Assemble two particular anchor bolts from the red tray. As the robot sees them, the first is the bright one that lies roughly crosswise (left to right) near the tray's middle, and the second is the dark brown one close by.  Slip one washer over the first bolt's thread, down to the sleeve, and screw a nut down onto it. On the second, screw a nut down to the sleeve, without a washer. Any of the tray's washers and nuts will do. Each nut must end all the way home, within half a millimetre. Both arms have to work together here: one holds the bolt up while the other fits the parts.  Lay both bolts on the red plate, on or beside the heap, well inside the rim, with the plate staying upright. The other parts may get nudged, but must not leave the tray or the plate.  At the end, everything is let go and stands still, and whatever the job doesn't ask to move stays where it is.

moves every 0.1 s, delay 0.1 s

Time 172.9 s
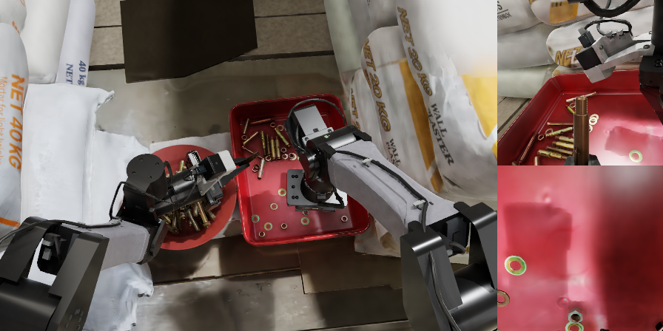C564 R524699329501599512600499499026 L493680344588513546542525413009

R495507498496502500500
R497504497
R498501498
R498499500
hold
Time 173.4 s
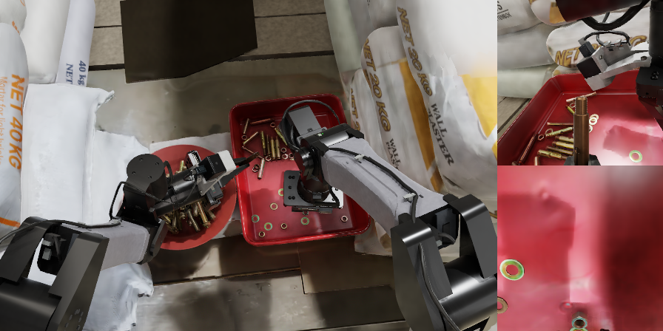C564 R523701328502600508600498497026 L493680344588513546542525413009

hold
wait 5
R499504498499495499500
R498507498498491499500
R499510497498492498500
R500510497497494498500
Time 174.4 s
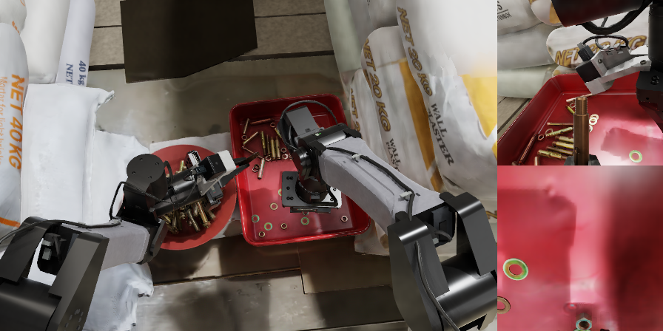C564 R522702328502600507600498499026 L493680344588513546542525413009

R501507498498496499500
R502507499498496499500
R502506499498497499500
R502506499498497499500
R502505499499497499500
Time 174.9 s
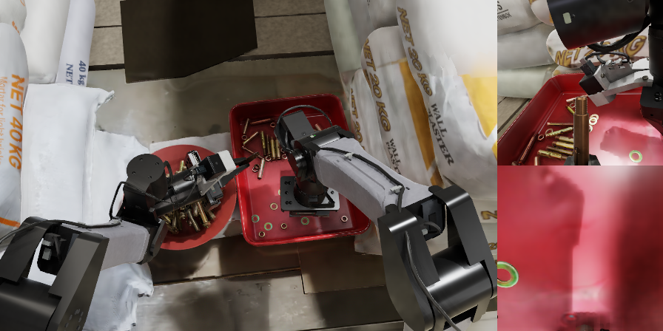C564 R522706327503600503600497501026 L493680344588513546542525413009

R502502500
R502502500
R502502500
R502502500
R502502500
R502502500
R501502500
R501502500
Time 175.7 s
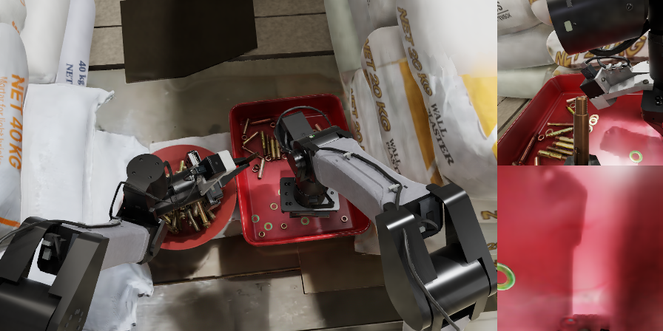C564 R522706326504600503600496503026 L493680344588513546542525413009

R501502500
R502502500
R501502500
hold
hold
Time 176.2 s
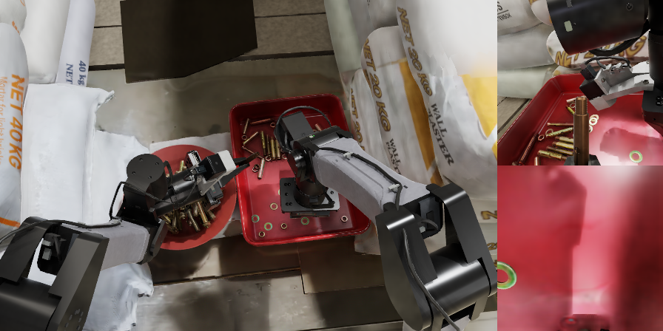C564 R522706326504600503600496505026 L493680344588513546542525413009

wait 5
R500501500500501500474
R500501499500501500474
R500501499499500501490
R500501499499500501490
R499501499499500500490
R498501499
hold
R500494500502500501490
R499486500504500502490
R499478501503499502490
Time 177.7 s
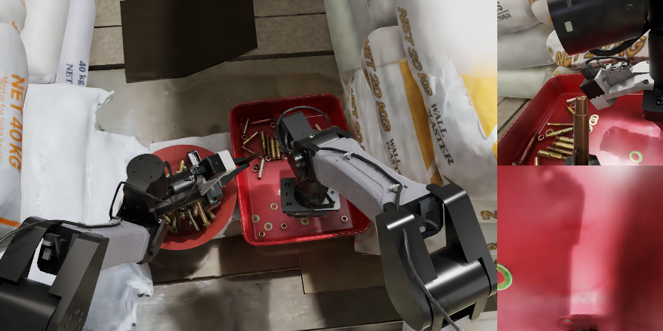C564 R523706326505600503600495504011 L493680344588513546542525413009

R498469502502498502490
R495458504501494504490
R493447506502490506490
R490443510504484509490
R489444508505480510490
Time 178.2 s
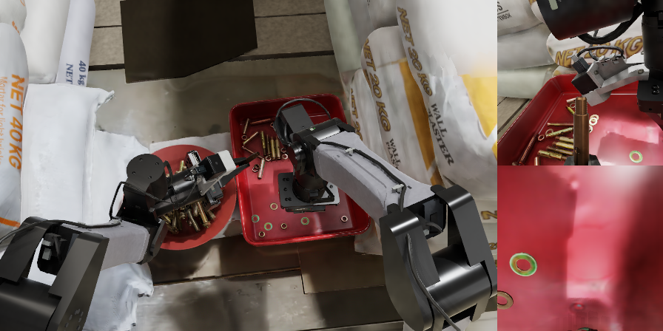C564 R521701328501600503600499510011 L493680344588513546542525413009

R490443507507478512490
R490442508510476513490
R489440509512475513490
R488439509513474513490
R488438509514474513490
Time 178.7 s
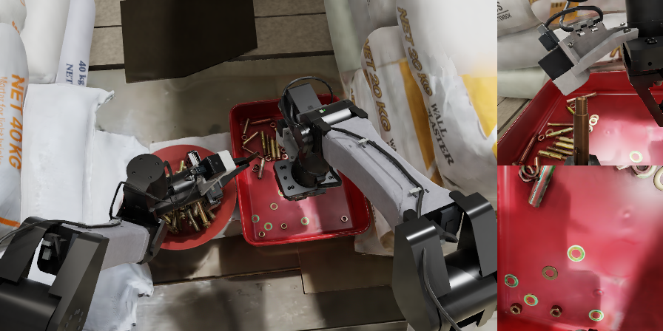C564 R517692332487599505593511535011 L493679344588513546542525413009

R489438508515474513490
R489440506515475513490
R488441506516474513490
R485444505515474513490
R484447505515474514490
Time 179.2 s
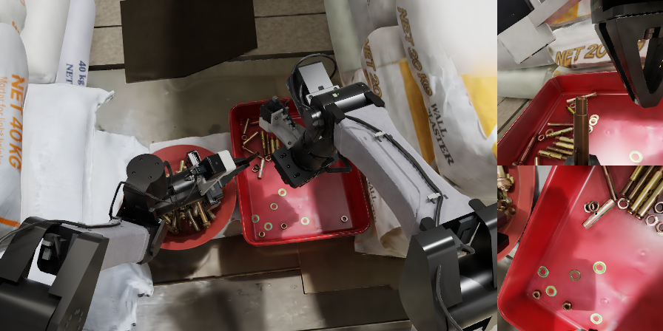C564 R512682336471595509577517561011 L493679344588513546542526413009

R482450505515474514490
R482454505515474514490
R481457505515474514490
R481460505514474514490
R482465505513476514490
